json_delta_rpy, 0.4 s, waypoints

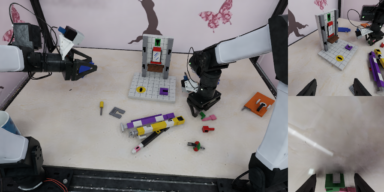R 294 -202 16, -1 -3 -100, 59 -81 2, 59. L 319 203 191, 51 -80 -31, -85 -53 0, 58. Camera -193 5 543, 72 2 -69, 5 -100 3

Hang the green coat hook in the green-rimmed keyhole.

{"right": {"position": {"x": -0.1, "y": 0.0, "z": 0.0}, "rotation": {"roll": -0.1, "pitch": 0.0, "yaw": 0.0}, "grip": 0.00}, "left": {"rotation": {"roll": 0.0, "pitch": -0.1, "yaw": 0.0}, "grip": 0.63}}
